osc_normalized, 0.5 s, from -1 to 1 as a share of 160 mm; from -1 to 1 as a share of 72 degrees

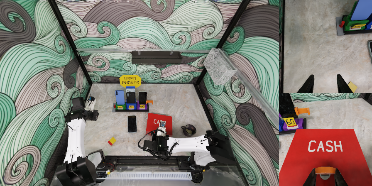R 188 -89 121, 86 -14 -49, -16 -99 1, 30. L 264 364 193, 53 -3 -85, -5 -100 0, 40. Camera -120 60 894, 64 0 -77, 0 -100 1

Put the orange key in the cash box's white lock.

[-0.013, 0.003, -0.077, 0.002, 0.000, 0.000, 0.44, 0.000, 0.000, 0.000, 0.000, 0.000, 0.000, 0.14]
